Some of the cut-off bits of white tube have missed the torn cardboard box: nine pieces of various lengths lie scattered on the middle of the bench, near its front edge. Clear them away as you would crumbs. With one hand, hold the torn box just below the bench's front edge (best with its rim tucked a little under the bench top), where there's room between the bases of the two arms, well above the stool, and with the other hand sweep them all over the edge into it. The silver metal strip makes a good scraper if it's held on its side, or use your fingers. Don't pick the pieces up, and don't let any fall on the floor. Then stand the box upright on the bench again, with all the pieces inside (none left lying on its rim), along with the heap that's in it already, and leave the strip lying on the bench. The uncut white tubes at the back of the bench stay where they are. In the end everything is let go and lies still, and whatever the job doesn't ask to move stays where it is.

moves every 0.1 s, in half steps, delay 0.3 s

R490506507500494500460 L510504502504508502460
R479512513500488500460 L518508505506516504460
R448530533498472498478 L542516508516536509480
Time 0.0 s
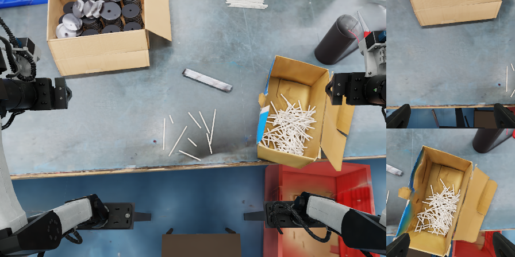C570 R589641323498587550600501502094 L409642320497589545600501505094

R423544552498456498500 L567516513527556515500
R394560577498438496500 L587514518537574518500
R377570592500428496500 L597508527545584518500
R363572601502420498500 L598510535547590518500
R359572603504416498500 L602510539549592518500
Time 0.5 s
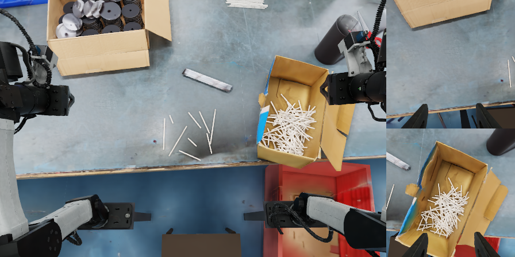C570 R579648327490589545598501521053 L417650319502588548599506484054

R357570601506414500500 L606508539549594518500
R355562601508414502500 L608506537551596519500
R357558601512416505500 L610504536553596519500
R361564597512420507500 L611504532553596517500
R386580576510434506500 L613500530553596517500
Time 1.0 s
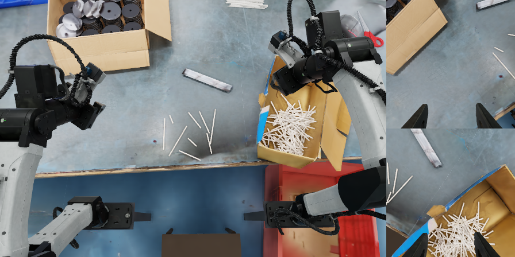C570 R552668345473592527575503566053 L435658323522579557575523438054

R407594559508448506500 L613502530553598515500
R436588541508464506500 L615510528551598515500
R450580534510476506500 L613518524547598516500
R463566522508484506500 L613518520547598516500
R471558513504488506500 L613516518547598514500
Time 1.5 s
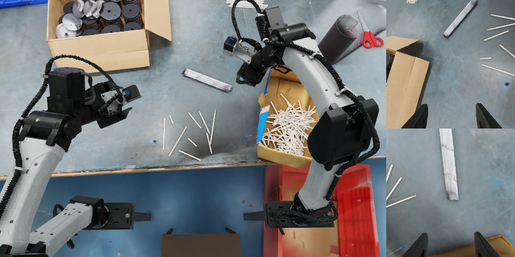C570 R532687359464592516546503589053 L454664328546570555528547417054

R476542509502492506500 L601512513544588510500
R480532505500492506500 L589500512542580508500
R480522499500494506500 L572480512536562502500
R482520495498494506500 L560470511532550498500
R484518493496494504500 L544472504524536495500
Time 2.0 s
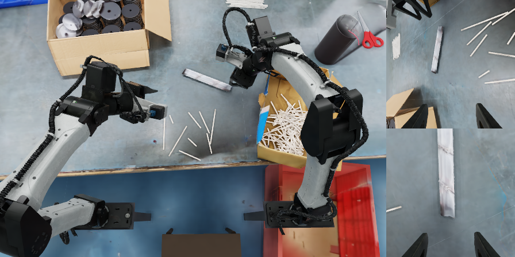C570 R530695362463591518542499591053 L472675330562569537477561424054

R482514493496494504500 L534476502516528495500
R482514493496494504500 L528476499510520495500
R484512493496494504500 L524476499508516492500
R486512493496494504500 L522476497506512492500
R492508496498496504500 L520478497504512492500
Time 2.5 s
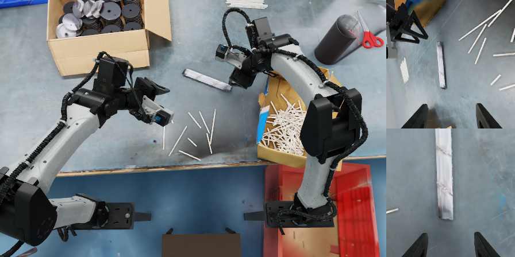C570 R529696362462591518542499591053 L477675332567567533462568437054

R496502498 L520478497504510492500
L518482499502508492500
L512490499500506496500
L506494500
hold
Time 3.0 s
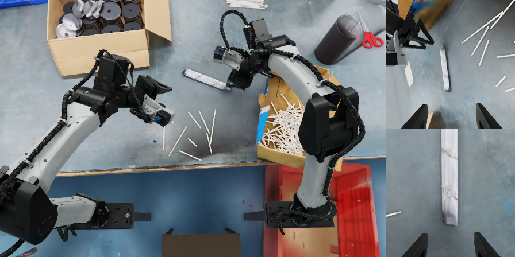C570 R527698362460590516540501592053 L479672332570565531461571441054

hold
L498504496
L498504498
L498504498
L498504498
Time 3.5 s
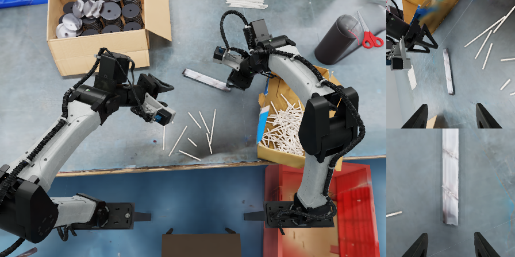C570 R527698362460590516539501592053 L480671332571563530461571442054

L498504498
L498504498
L498504498
L498504498
L498504498
L498504498
L498502498
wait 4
R496508502
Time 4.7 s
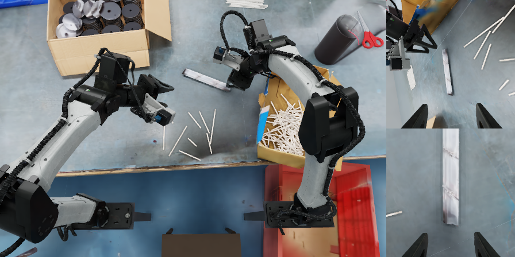C570 R527698362460590516539501592053 L480672332571564530461571441054

R490518503
R478540509
R465560512
R461574514
R467578512
R477562513498506498500
R485544515500508498500
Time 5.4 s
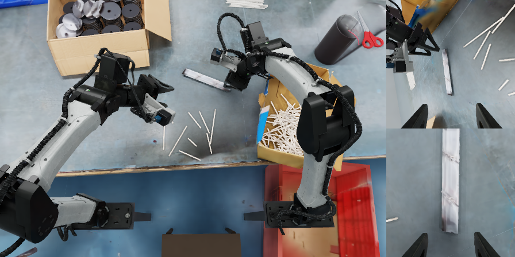C570 R524703363459590516538500593053 L480672332571564530461571441054

R489532513500506498500
R492528510500506498500
R496524506498506496500
R496520504498506496500
R498520502498504496500
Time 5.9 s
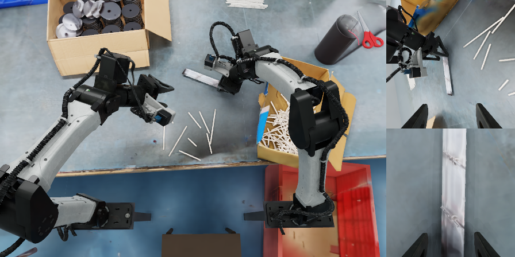C570 R520710364459590516538501593053 L480672332571564530461571441054

R500520502498504496500
R500520502496504496500
R500522500496504496500
R500518500496504496500
R500508502
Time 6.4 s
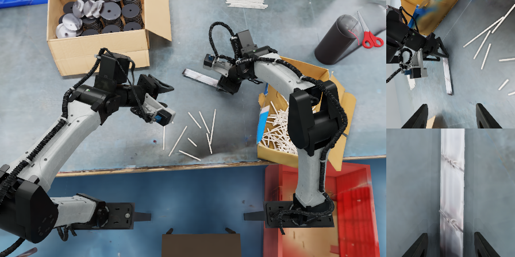C570 R520711364459589517539500592053 L480672332571564530461571441054

R500498504
R500494504
R500494504
R498494504
R498494504
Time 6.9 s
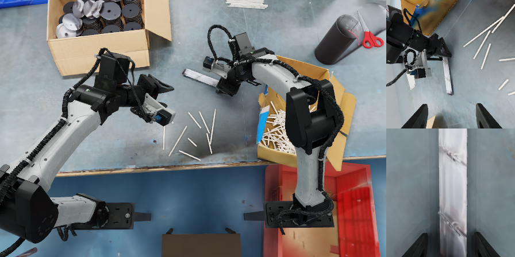C570 R520714364461591516540502592053 L480672332571564530461571441054

R498494504
R498494504
R498494504
hold
hold
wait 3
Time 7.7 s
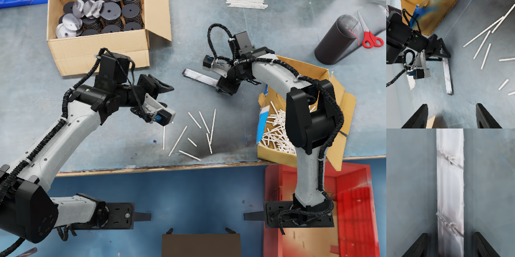C570 R520713365461590517540501592053 L480672332571564530461571441054

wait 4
R502502498500500500460
R500502498500500500460
R500502498500500500468
R502502498500500500471
R502502498500500500471
R502502498500500500471
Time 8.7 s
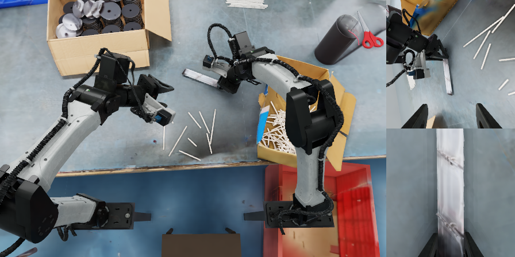C570 R520713365460590516540501592029 L480672332571564530461571441054

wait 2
R502490498
R502476498
R498444492496500502490
R495410486494502504490
R474384467479504513490
R453372444467508524490
R432386415452512534490
R423408390438512539490
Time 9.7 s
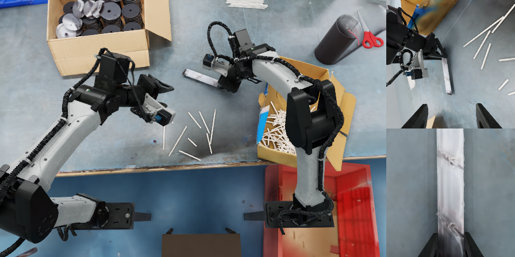C570 R520708364461591513541504591029 L480672332571564530461571441054

R420424378430514543490
R418422380428516544490
R423424394434516543490
R429426402440516541490
R446434419450512534490
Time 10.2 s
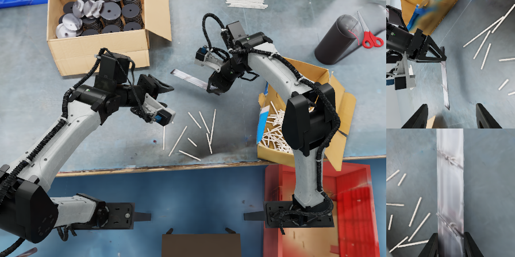C570 R507697349446583489544539581029 L480672332571564530461571441054

R461438434461510528490
R472432459477508525490 L506510504
R480434467485506521490 L514518509
R485436477493502520490 L523536521
R487436483499500518490 L530552536
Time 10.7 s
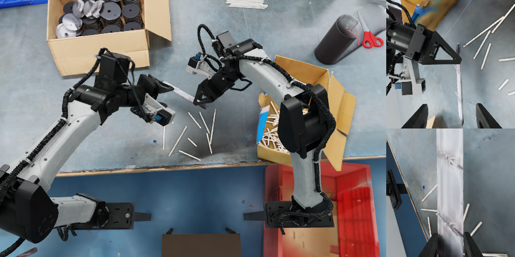C570 R498695337434570472544566561029 L480672332571564530461571441054

R489436485501498516490 L532566548
R491438486501498516490 L529570552
R491440488503498516490 L524554545500494498500
R489440489503498516490 L520538539502494496500
R491446490503498514490 L514524531502494496500
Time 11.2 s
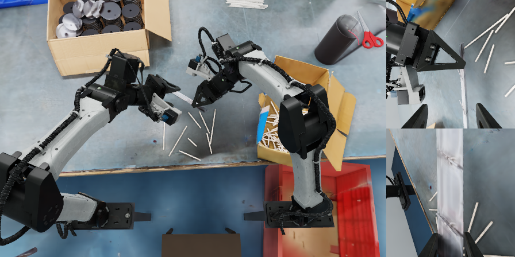C570 R497694336432567470544569557029 L485679335571565528458570442054

R494462492502500510490 L511522525500494496500
R496484494 L507522520
R500502496 L505522516
R502510498 L503520512
R502512498 L503520510
